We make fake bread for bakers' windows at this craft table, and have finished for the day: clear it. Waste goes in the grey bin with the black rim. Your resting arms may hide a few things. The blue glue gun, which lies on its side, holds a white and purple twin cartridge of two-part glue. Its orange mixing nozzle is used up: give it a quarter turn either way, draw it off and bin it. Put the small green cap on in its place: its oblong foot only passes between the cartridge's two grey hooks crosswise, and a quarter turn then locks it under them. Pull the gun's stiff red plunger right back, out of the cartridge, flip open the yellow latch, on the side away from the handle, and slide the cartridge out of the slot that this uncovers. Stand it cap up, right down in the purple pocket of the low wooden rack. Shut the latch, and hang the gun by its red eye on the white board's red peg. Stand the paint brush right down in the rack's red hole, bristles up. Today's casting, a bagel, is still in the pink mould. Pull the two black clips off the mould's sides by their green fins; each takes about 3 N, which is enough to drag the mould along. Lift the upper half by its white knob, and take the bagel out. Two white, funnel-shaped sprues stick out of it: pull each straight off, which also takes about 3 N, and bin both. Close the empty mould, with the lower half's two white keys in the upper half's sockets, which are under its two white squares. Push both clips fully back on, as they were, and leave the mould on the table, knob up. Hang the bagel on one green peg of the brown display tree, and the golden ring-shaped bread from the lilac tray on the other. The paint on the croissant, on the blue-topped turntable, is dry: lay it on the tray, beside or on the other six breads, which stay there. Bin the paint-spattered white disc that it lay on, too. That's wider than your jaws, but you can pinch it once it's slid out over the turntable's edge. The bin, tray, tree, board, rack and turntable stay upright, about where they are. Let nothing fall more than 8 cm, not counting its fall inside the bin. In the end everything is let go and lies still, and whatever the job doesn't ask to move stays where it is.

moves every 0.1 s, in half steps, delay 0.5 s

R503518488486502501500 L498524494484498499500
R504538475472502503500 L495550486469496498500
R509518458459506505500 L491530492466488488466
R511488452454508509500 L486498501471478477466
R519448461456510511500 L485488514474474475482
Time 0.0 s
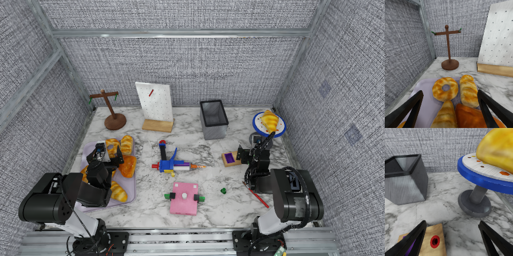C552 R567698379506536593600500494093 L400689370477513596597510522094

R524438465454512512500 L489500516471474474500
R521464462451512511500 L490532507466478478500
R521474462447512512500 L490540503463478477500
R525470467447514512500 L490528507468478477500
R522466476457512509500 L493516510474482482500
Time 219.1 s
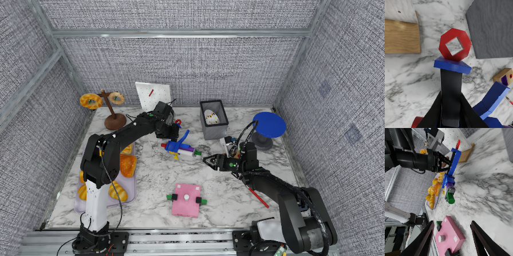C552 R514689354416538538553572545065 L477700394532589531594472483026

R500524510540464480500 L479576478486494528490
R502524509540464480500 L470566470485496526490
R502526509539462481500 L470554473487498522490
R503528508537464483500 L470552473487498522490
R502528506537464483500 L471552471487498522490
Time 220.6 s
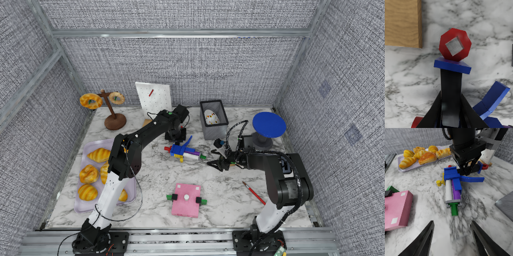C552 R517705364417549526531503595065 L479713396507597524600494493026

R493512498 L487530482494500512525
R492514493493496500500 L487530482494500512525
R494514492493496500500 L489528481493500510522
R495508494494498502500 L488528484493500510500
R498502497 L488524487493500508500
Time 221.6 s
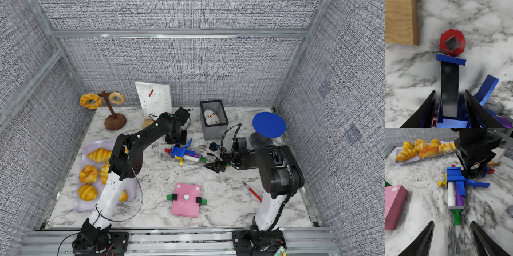C552 R514711365416549524527500596065 L479716395505597523600497493049

L512400496508514491500
L526378511518526484500
L522380513522540479500
L513392510522548476500
L501414504521554475492
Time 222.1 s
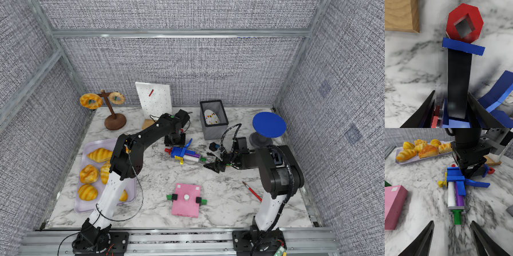C552 R514710365416549523527501596065 L476718391499599517600502493049

L497436502519558476492
L494446509519558476500
L500446513523558473500
L504442512524558472500
L504440509524560472500
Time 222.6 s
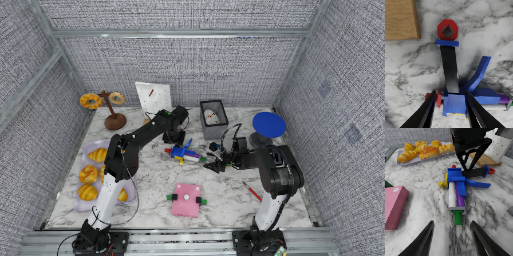C552 R513710365415548523527502596065 L476708389508598520597498474046

L506438511526560471500
L504440509526560471500
L502444506524560472500
L502444506524560472500
L502446503526560471500
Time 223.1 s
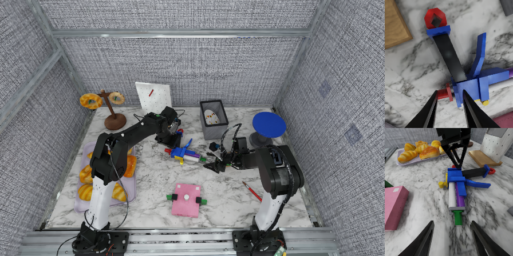C552 R513710365415548523527502596065 L471709386521596517584491446042

L501446502526560471500
L502446499523560471500
L502446499525560469500
L499450496523560471500
L497458490520560473500
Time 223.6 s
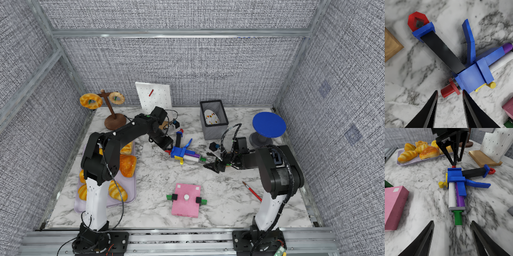C552 R513710365415548523527502596065 L467709385534593512562487423042

L496464485517560472500
L496468485514558472500
L496474488514558472500
L496480491514558472500
L496484491513554473500
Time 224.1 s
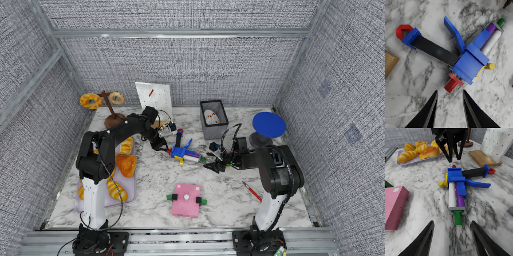C552 R513710365415548523527502596065 L463708384546588505534488407042

L496484495513548473500
L502478499509536476500
L504476502508528477500
L504476505506524478500
L503480508506522478500
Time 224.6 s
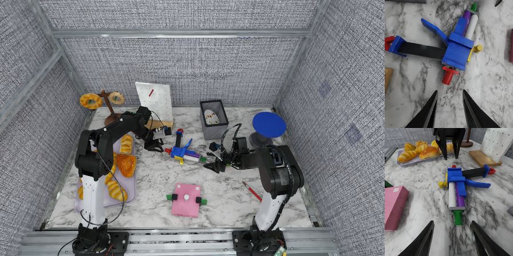C552 R513710365415548523527502596065 L459709382553584494502492400042

L502482506505518479500
L503482500503520480500
L503480498505524479500
L506478498503518480500
L508476497501512482500
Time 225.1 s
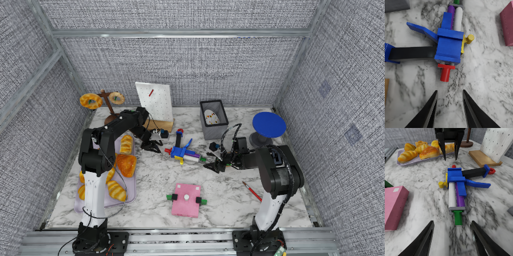C552 R513710365415548523527502596065 L457710382556582488485495401042

L508472497500506483500
L510470500500502483500
L511472502501500484500
L510472503499500486500
L510474503500500487500
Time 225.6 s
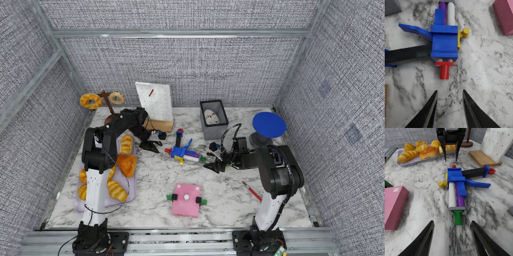C552 R513710365415548523527502596065 L456712382556581482473498404042

L508478504500500490500
L506490498500500493500
L503496498
hold
hold
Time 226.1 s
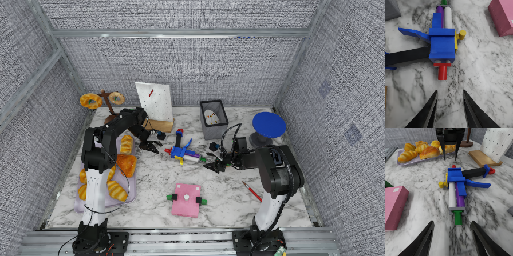C552 R513710365415548523527502596065 L456710383559578482472499404042

hold
hold
R496502518501500494500 L510506517503498500500
R493502535501500492500 L521510535507496500500
R476516535500498493500 L531524529506496501500
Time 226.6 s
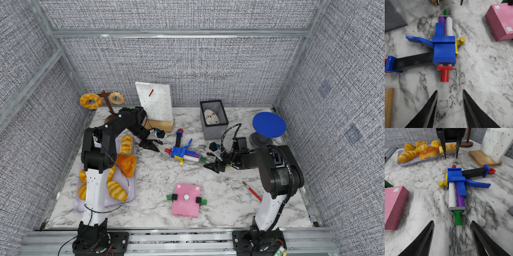C552 R513710365415548523527502596065 L457709383562576482472500404042

R458534521497498492500 L541540515503498500500
R450546507495500494500 L542546496498500501500
R453542510498502494500 L540548483494502502500
R465522521504506495500 L531544485494500502500
R476510528508506497500 L524540492
R488502524508506497500 L519530499
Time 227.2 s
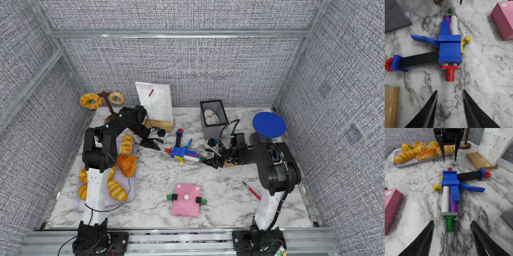C552 R510711370415549521525501597065 L459710386563576485473503404042

R496500518506506498500 L514524502
R500500513505506496500 L512518499
R500500510505504496500 L510518497
R500502507503504498500 L509516496
R500500507 L509516496
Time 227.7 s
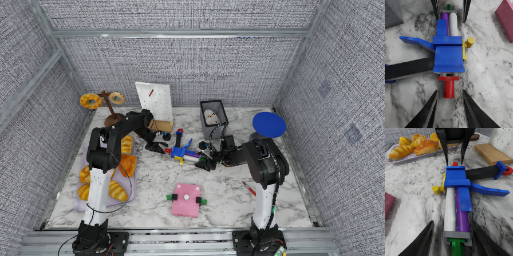C552 R502717370416551518523503597065 L464715383562576482472501404042

R499500506 L508514497
L506512498
R498502501502500499460 L502506499500500500460
R500502500502500499460 L498500501500500500460
R502502499500500500460 L498498501500500500480
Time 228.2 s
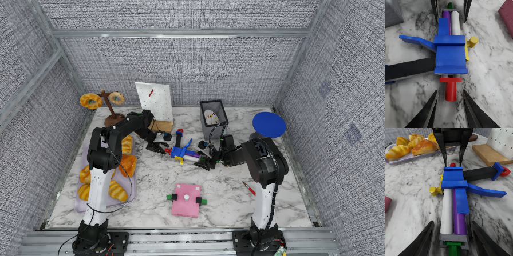C552 R503717371416551520525502597065 L464716384562576483473501404042

R502502499500500500460 L498498501500500500483
R502502499500500500460 L498498501500500500483
R502502499500500500460 L498498501500500500483
R500502497 L486498505
L474498509
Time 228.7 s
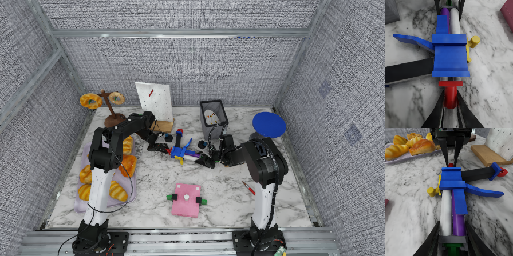C552 R502717372417551521526501597041 L465718383562576482473500404018

L466498511
L458498511
L451498511
L450498513
L451498511
L451498511
L451498511
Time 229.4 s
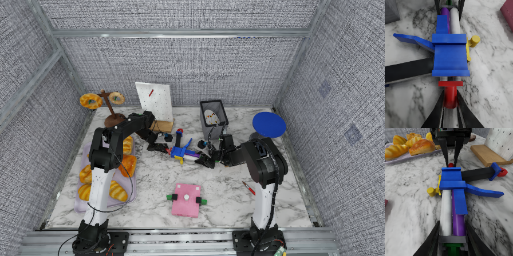C552 R502717372417551522526501597041 L464718384562576482472500404018

L451498511
L462498509
L468498507
R499502496 L469498505
R499502496 L468498507
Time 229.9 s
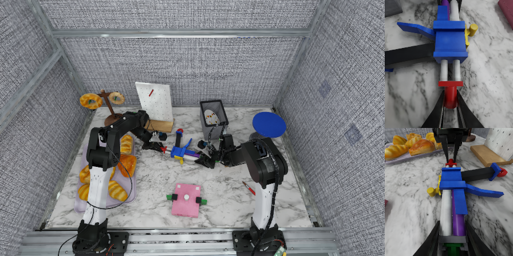C552 R502717372417551522526501597041 L457718386562576482472500404018

R499502496 L468498507502500503525
L468498507502500503525
L470498507502498503520
L492498503
L512500496
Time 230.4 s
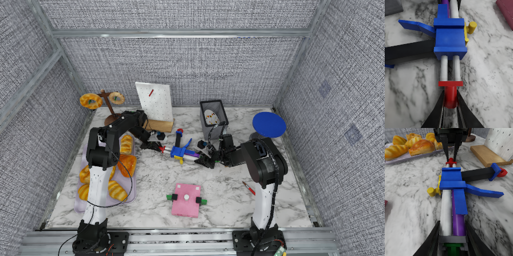C552 R502717372417551522526501596041 L456718386563575481472500404018

L521498495
L510474507500496503500
L493452525498484504500
L496432528500468503500
L506424518501456502500
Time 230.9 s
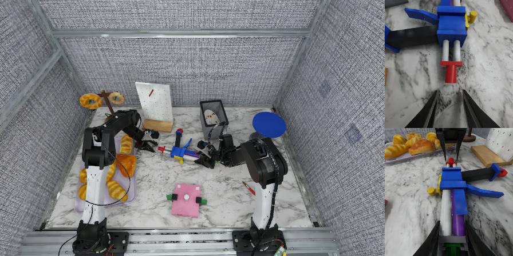C552 R502717372417551522526500597041 L449718388563576483474500403042

L517428500500448503500
L524422499505442504500
L532430503510442503500
L537444503508440501500
L534456505508438501492
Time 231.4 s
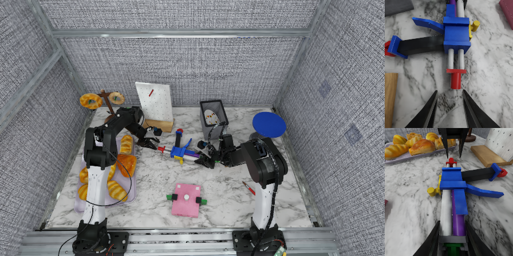C552 R502717372417551522526501597041 L452714389562577486481497402042

L530460507507436502492
L529460509508436501500
L528458514511434502500
L526460511513434500500
L526462511513434500500
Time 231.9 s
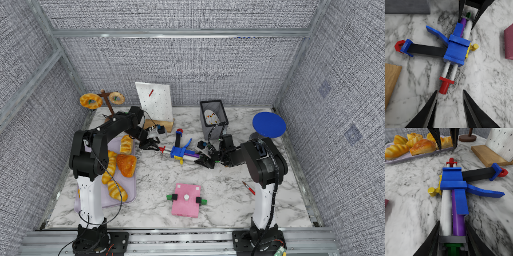C552 R502717371417551521525501597041 L457705381560580501512493401038

L524466509513434500500
L524466509513434498500
L523470508513434498500
L523470508513434498500
L523472508515434496500
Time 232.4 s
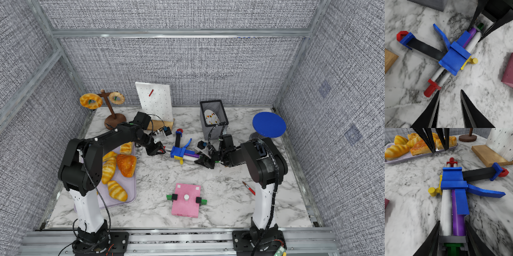C552 R502717371417551521525501597041 L463704375551584517544492410034

L522474506515434496500
L520476503515434496500
L521478502515434496500
L527480500516440495500
L527484500515446494500
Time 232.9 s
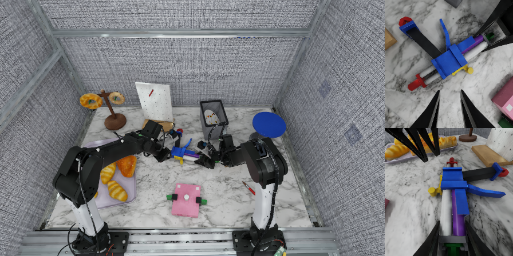C552 R502717371417551521525501597041 L470705369537588530570494429034

L518484507514458492500
L514490512512464493500
L514496512511470494500
L516500511510474497500
L520498510509478496500
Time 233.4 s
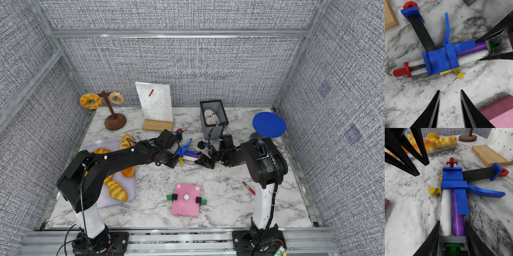C552 R502717371417551521525501597041 L477706363523589539587499451034

L519490516511480494500
L514484522512482493500
L513486520512482493500
L513490518512480493500
L515494516511478494500
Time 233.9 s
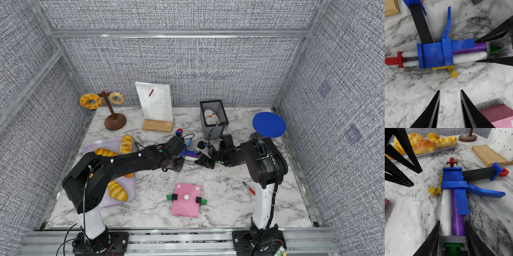C552 R502717371417551521525501597041 L480708360517590541593500462034

L513492518511480494500
L510488520511482494500
L505484524512486493500
L505482524514488495500
L505482524514490495500
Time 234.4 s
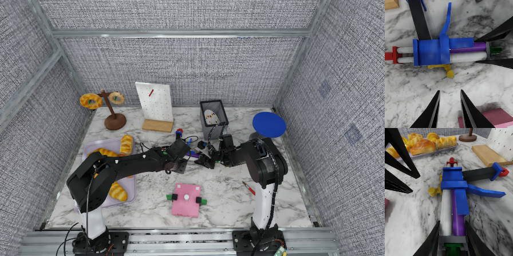C552 R502717371417551521525501597041 L482709359514590542595501468034

L507484522511492494500
L507484520511494494500
L508486517508496494500
L507490512506498495500
L503494508
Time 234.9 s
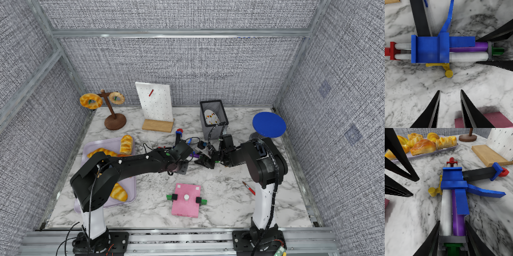C552 R502717371417551521525501597041 L482710358511589544596501473034

L502496503
hold
hold
hold
L501514512
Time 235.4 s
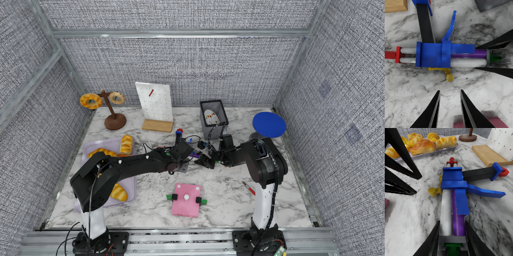C552 R502717371417551521525501597041 L483708361512587548597500475034

L503526525502500499500
L504544529
L501556529498500501500
L499550523
L501538519
L504520512
L506512508
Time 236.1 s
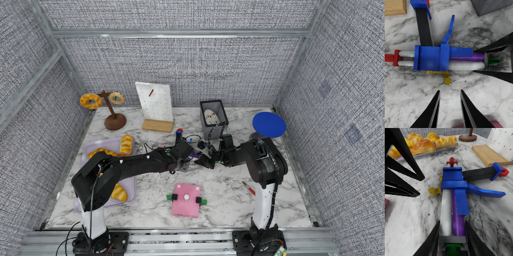C552 R502717371417551521525501597041 L484711363513586549597500476034

L505508504
L504508502
L503510500
L503510500
L502508499
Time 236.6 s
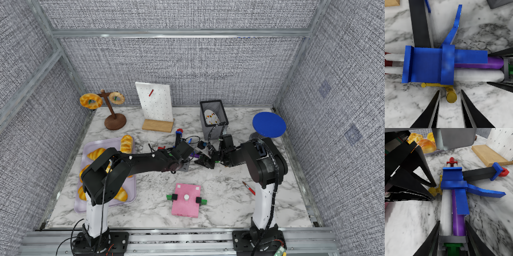C552 R502717371417551521525501597041 L484717366511586549597500477034

L502506499
L502502499497500500466
L502500499497500500466
L502500499499500498484
L503500498499500498485
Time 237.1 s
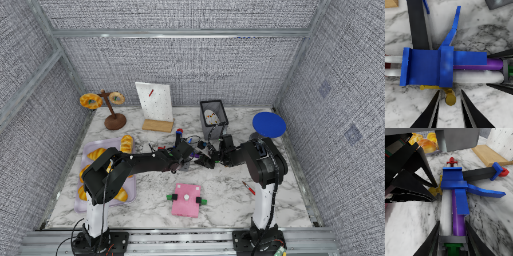C552 R502717371417551521525501597041 L484717367512587549597500476034

L503500498499500498485
L509498496500516497490
L517496492502532496490
L511496484502546496490
L505496476503558498490
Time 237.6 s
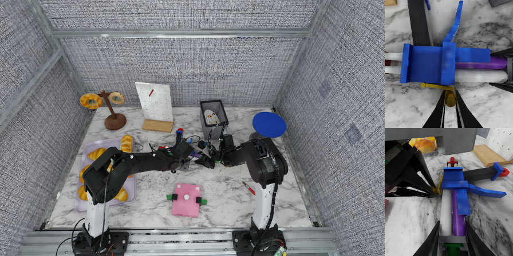C552 R502717372417551522526501597041 L484718367511587548597501476016

L499498471502562499490
L495498469502564499490
L491498467502564499490
L488500467500564500490
L485500466499564498490
L481500464497562500490
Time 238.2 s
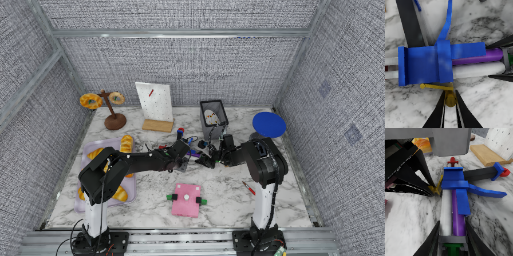C552 R503717372417551522526501596041 L483718366521587545590501457016

L478502464498562501490
L475502463498562501490
L471504464498560501490
L468504464497560502490
L466502471496554501490
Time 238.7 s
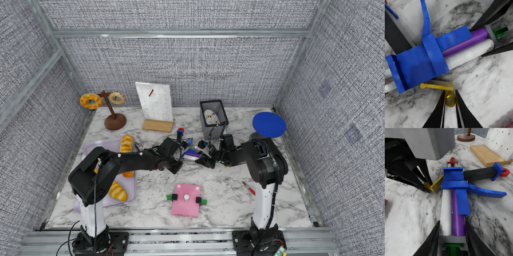C552 R503717372417551522526501596041 L480718365535587535570500429016

L466502478494550502490
L474500485494538502490
L485498494496530501490
L491500492497520500490
L496500491497512500490
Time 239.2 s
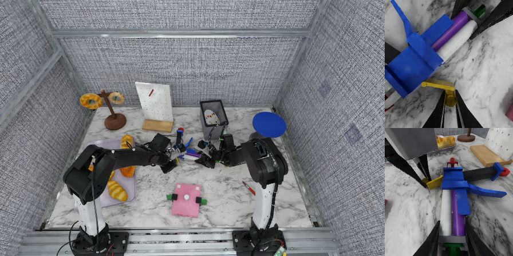C552 R502717372417551522526500597041 L475718364545586524544502410016

L497500490497508500519
L499500488497506500519
L499500488497504500516
L497500490
L497500490
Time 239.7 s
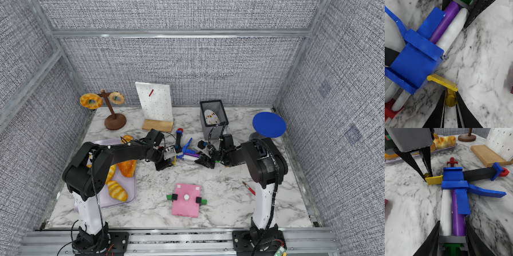C552 R502717372417551522526501597041 L471718365548587516530501405016

L497500492
L482482479489494506500
L468466467480490510500
L473430490484474509516
L488396524495460506516
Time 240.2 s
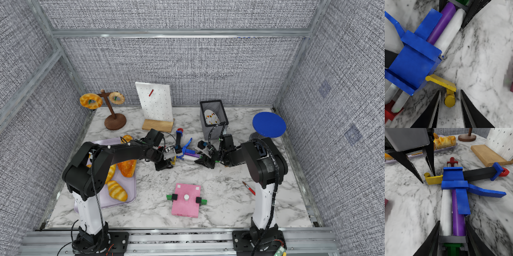C552 R502717372417551521526501597041 L471718364548586514528500404034

L501402544499450508509
L503426548497446510500
L500458540491442514500
L501478532486442515500
L501492534485440516500
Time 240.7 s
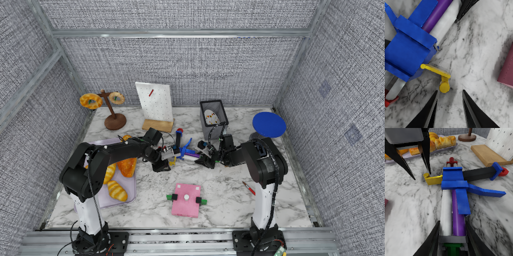C552 R502717372417551521526501597041 L469712362545589510535493406049

L498502534485440516500
L498506534486438518500
L498506534486440518500
L499508536488440517500
L499512536488440517500
